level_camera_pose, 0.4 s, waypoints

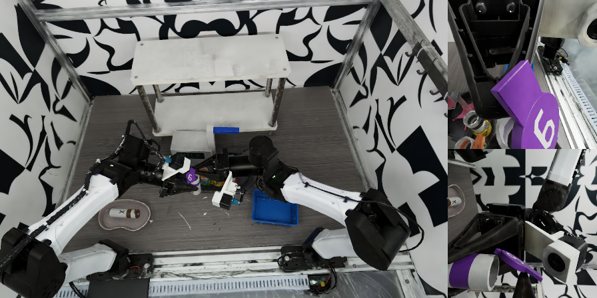R -87 642 333, -100 3 -6, -3 -100 1, 0. L -100 705 322, 93 37 -7, -6 -3 -100, 32. Camera 933, -2 85 53, 100 2 0
R478660333400503494497400501000 L475676331593537493494497400032

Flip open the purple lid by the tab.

R473664325401512490487401508000 L475676331593537494495499400018
